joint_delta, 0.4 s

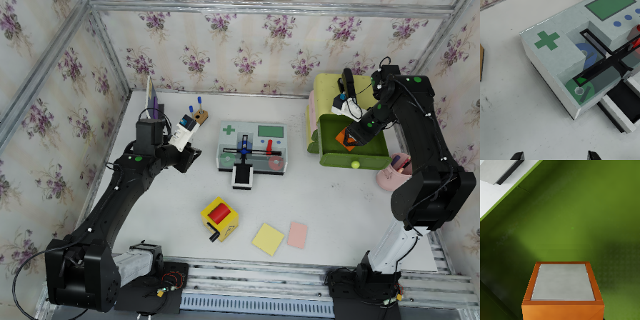R joints 1 106 111 -86 -12 -44, 367 -258 219, 16 21 -96, 73 -68 -3, 34. L joints -5 66 49 -25 24 20, 323 208 191, 64 -46 -61, -58 -81 0, 40. Camera -157 49 885, 54 2 -84, 5 -100 1

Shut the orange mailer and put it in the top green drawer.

R505499432538549505466
